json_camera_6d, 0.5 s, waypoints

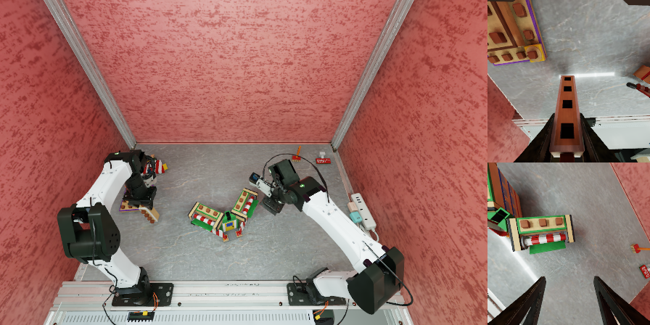R 94 129 799, -27 22 94, 53 -78 33, 69. L -377 172 836, -1 73 68, 100 4 -3, 31. Camera 893, 1 -63 -77
{"right": {"position": [0.094, 0.129, 0.799], "rotation": [-0.802, -0.591, -0.092, 0.534, -0.777, 0.335], "gripper": 0.069}, "left": {"position": [-0.377, 0.172, 0.836], "rotation": [0.049, -0.684, 0.728, 0.999, 0.043, -0.027], "gripper": 0.031}}

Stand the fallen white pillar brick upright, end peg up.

{"right": {"position": [0.094, 0.129, 0.799], "rotation": [-0.800, -0.593, -0.092, 0.537, -0.776, 0.332], "gripper": 0.069}, "left": {"position": [-0.379, 0.187, 0.833], "rotation": [0.050, -0.648, 0.760, 0.999, 0.042, -0.029], "gripper": 0.018}}
